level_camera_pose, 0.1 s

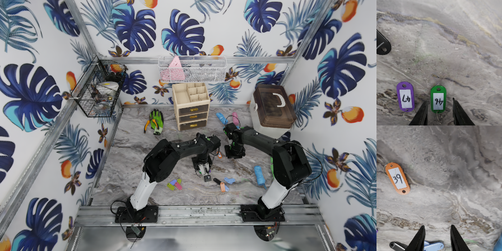R 255 831 415, 3 100 1, 100 -3 0, 33. L 75 860 357, 0 99 -12, -97 -3 -25, 33. Camera 892, 0 79 62, 100 0 0
R564708354503600501600497500033 L519715339500599488403497475033

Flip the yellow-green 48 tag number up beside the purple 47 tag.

R561707344503600501589498454033 L514708339502600491418497442032
